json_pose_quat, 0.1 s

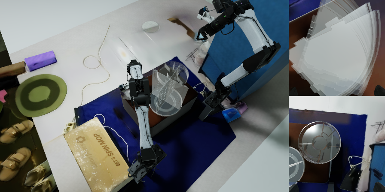R 271 -358 400, 47 -2 -88, -3 -100 1, 95. L 411 46 55, 0 0 -100, 90 -44 0, 95. Camera -99 420 1023, 39 -34 -86, -66 -75 0
{"right": {"position": [0.271, -0.358, 0.400], "rotation": [0.008, 0.970, -0.011, 0.242], "gripper": 0.095}, "left": {"position": [0.411, 0.046, 0.055], "rotation": [0.001, 0.847, 0.531, -0.002], "gripper": 0.095}}

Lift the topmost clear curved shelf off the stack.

{"left": {"position": [0.409, 0.047, 0.043], "rotation": [-0.004, 0.851, 0.524, -0.002]}}
